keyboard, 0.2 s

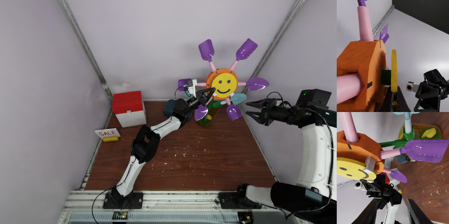R 377 426 375, -54 48 69, 24 87 -42, 42. L 225 406 488, 79 -54 28, -3 -50 -87, 7. Camera 800, -1 77 64, 100 1 0

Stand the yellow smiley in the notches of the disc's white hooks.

R> x1 L> a1 r1 w1 x7
